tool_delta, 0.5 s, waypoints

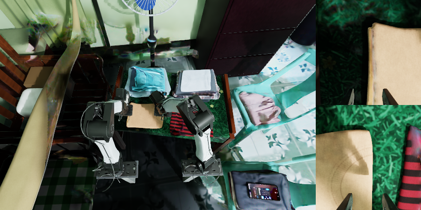R 34 974 481, 1 95 31, 100 2 -10, 39. L -195 966 484, 2 94 33, 100 -1 -5, 37. Camera 1029, 0 88 48, 100 0 0

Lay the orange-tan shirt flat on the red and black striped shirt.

R497504509497501499501 L497501510500500501501
